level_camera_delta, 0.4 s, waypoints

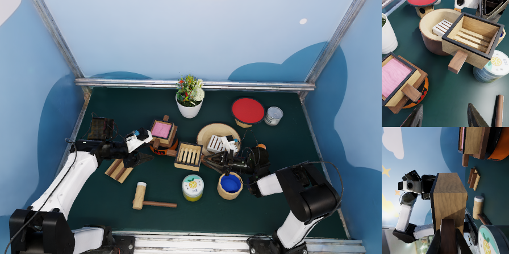R 66 743 359, -98 0 18, 0 100 0, 16. L -150 718 378, 76 59 28, 33 2 -94, 51. Camera 901, 1 83 56, 100 -1 0

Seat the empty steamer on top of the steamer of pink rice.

R500500500500500500484 L525493497498544496501
